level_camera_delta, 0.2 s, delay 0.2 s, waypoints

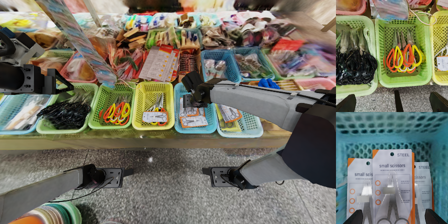R 142 487 312, 11 90 41, 99 -9 -5, 75. L -365 247 220, 2 88 47, 100 -2 -1, 92. Camera 575, -1 89 46, 100 1 0

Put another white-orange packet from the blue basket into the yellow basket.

R501506500499499500499 L500500500500500500500
